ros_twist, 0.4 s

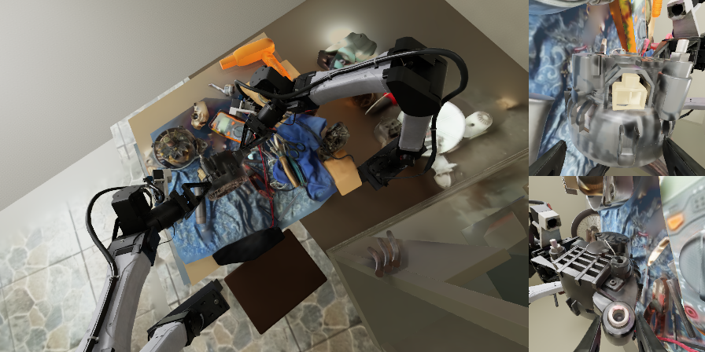R 300 -20 92, -14 89 -43, 2 -44 -90, 30. L 261 154 99, 6 -85 -52, -5 -52 85, 84. Camera 83 76 780, 16 -12 -98, -60 -80 0

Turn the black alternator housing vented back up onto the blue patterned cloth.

right_twist: {linear: {x: -0.083, y: 0.006, z: 0.022}, angular: {x: -0.04, y: -0.60, z: -0.19}}
right_gripper: {position: 0.000}
left_twist: {linear: {x: -0.041, y: 0.007, z: 0.004}, angular: {x: 0.00, y: -0.48, z: -0.39}}
left_gripper: {position: 0.083}
